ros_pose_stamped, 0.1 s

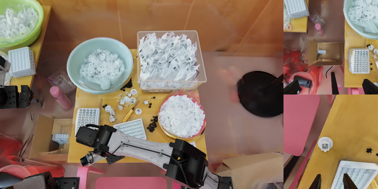R 137 65 72, 2 -1 -100, 90 43 2, 34. L 274 360 308, 45 0 -90, 2 -100 1, 95. Camera 8 -32 927, 40 -2 -92, 0 -100 2
right_pose: {position: {x: 0.1372, y: 0.0647, z: 0.0720}, orientation: {x: 0.535, y: 0.845, z: 0.002, w: 0.013}}
right_gripper: {position: 0.0341}
left_pose: {position: {x: 0.2744, y: 0.3597, z: 0.3080}, orientation: {x: 0.973, y: 0.013, z: 0.229, w: 0.004}}
left_gripper: {position: 0.0946}

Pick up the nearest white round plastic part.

right_pose: {position: {x: 0.1294, y: 0.0721, z: 0.0644}, orientation: {x: 0.529, y: 0.849, z: -0.007, w: 0.004}}
right_gripper: {position: 0.0328}
